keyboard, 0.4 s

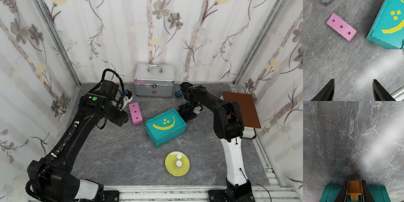R 192 856 542, -17 98 -8, 47 0 -88, 23. L -141 646 427, 22 90 37, 81 5 -59, 60. Camera 881, 0 78 63, 100 0 0

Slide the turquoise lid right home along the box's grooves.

R> a1 x23 L> a43 r25 s29 i6 q11 l3
